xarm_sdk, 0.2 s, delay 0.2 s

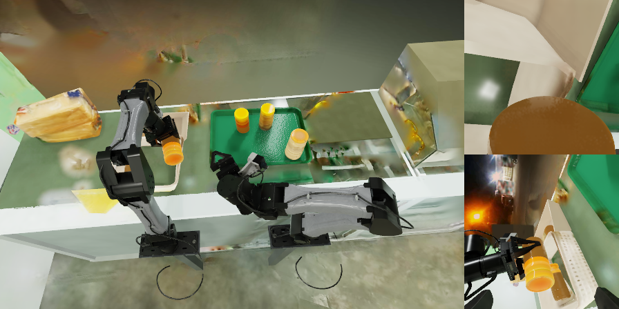R 188 28 224, 87 37 -32, -23 -27 -93, 89. L 338 213 154, 8 -23 -97, 30 -92 24, 58. Camera -175 2 897, 50 -1 -86, -6 -100 -2
right.set_servo_cartesian([188.4, 27.6, 224.2, -109.0, -8.6, -64.1])
right.set_gripper_position(818)
left.set_servo_cartesian([338.3, 213.4, 153.7, 165.9, -0.2, 18.2])
left.set_gripper_position(540)

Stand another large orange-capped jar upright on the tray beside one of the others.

right.set_servo_cartesian([194.2, 28.2, 233.5, -107.0, -8.1, -65.9])
right.set_gripper_position(820)
left.set_servo_cartesian([328.6, 144.0, 185.9, 156.7, 5.5, 31.0])
left.set_gripper_position(439)
